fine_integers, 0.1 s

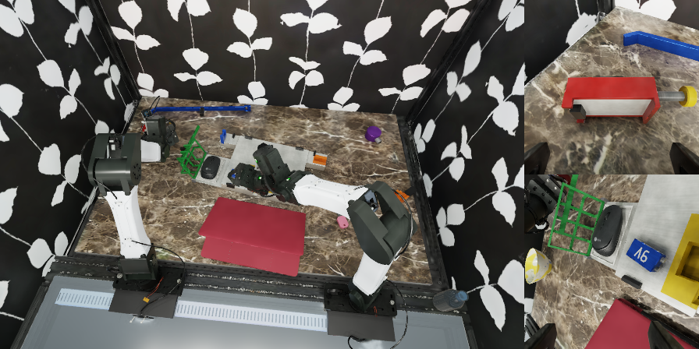R 300 73 128, 37 69 -62, 14 -71 -69, 72. L 512 427 43, 70 45 -55, 54 -84 -1, 94. Camera -175 -28 909, 54 4 -84, 9 -100 2
30037,7288,12781,-22972,169,-5154,7170,51177,42738,4290,-24515,-7076,-13130,9386

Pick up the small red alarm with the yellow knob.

28473,7930,16738,-20367,-1453,-3682,7238,51662,43101,3761,-24531,-7069,-13127,9358
